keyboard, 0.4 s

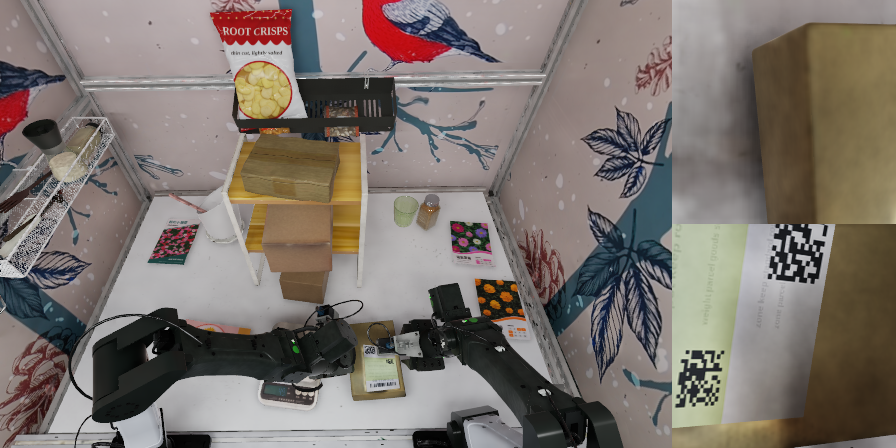R 147 819 325, -44 87 23, -8 -29 95, 46. L 15 840 309, 44 84 32, 89 -46 -1, 0. Camera 876, -1 76 65, 100 1 0

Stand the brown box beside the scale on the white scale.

R> a69 r36 w20 i3 e4 j4 L> a67 r26 w6 e3 j2
